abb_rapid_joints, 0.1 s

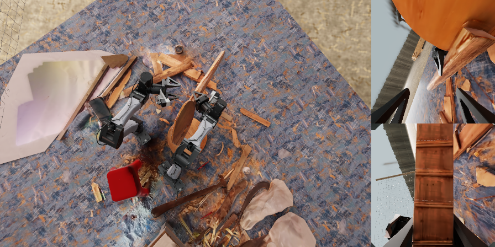R joints 19 113 76 -9 -63 55, 386 113 154, 1 95 -32, -16 -31 -94, 53. L joints 27 61 32 9 65 80, 309 172 230, 77 -62 -17, -42 -29 -86, 84. Camera 124 -163 1418, 10 14 -99, 81 -59 0
T_ROB_R: MoveAbsJ [18.8,113.3,75.8,-9.0,-63.3,54.9], vmax, fine, tool0;
T_ROB_R: g_MoveTo 52.6;
T_ROB_L: MoveAbsJ [27.2,61.1,31.6,8.8,64.9,80.1], vmax, fine, tool0;
T_ROB_L: g_MoveTo 83.5;

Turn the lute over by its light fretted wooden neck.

T_ROB_R: MoveAbsJ [17.4,112.6,75.9,3.3,-69.6,68.0], vmax, fine, tool0;
T_ROB_R: g_MoveTo 11.6;
T_ROB_L: MoveAbsJ [25.3,63.2,29.7,19.1,70.6,84.4], vmax, fine, tool0;
T_ROB_L: g_MoveTo 82.6;
